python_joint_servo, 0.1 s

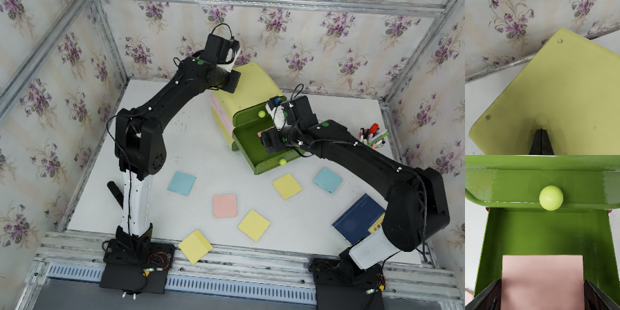R joints 34 90 70 -29 1 2, 355 -66 181, 56 35 -75, 53 -85 0, 75. L joints -22 118 115 -40 -1 0, 526 88 240, 68 -27 -68, -37 -93 -1, 0. Camera -196 28 875, 56 3 -83, 9 -100 2
right.servo_j([0.598, 1.575, 1.216, -0.503, 0.025, 0.029])
right.gripper.move(0.075)
left.servo_j([-0.389, 2.066, 2.006, -0.690, -0.021, 0.001])
left.gripper.move(0.000)

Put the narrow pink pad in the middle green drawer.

right.servo_j([0.587, 1.712, 1.219, -0.340, 0.017, 0.032])
right.gripper.move(0.034)
left.servo_j([-0.387, 2.075, 1.998, -0.719, -0.011, 0.006])
left.gripper.move(0.001)
